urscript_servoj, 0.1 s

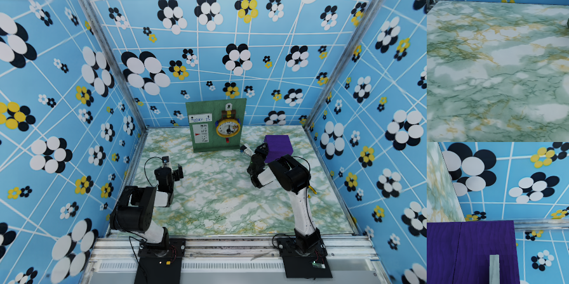R joints 27 130 54 77 57 -90, 487 -216 103, 87 -50 2, -3 -1 100, 35. L joints -3 88 18 48 -13 -4, 372 317 75, 91 16 -39, 16 -99 -2, 93. Camera -129 66 893, 64 1 -77, 0 -100 -2
servoj([0.4697, 2.2636, 0.9442, 1.3498, 0.9897, -1.5676]) # right
rq_move(161) # right
servoj([-0.0542, 1.5438, 0.3140, 0.8374, -0.2196, -0.0631]) # left
rq_move(0) # left

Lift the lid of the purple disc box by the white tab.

servoj([0.4719, 2.2502, 0.9418, 1.3072, 0.9835, -1.5615]) # right
rq_move(217) # right
